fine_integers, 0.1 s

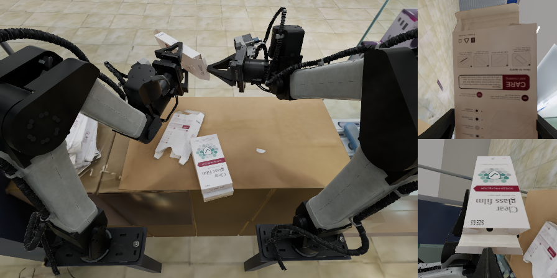R 380 -30 217, 31 94 -15, 18 -21 -96, 0. L 439 52 205, 92 -37 12, -9 10 99, 81. Camera -85 -5 555, 58 -3 -82, -2 -100 2
37969,-2991,21690,-17388,659,-4120,0,43921,5240,20504,12267,8910,9157,8091

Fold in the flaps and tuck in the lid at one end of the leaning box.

38504,-3677,21590,-17392,800,-4238,0,43406,4111,20604,12385,8673,8881,7822
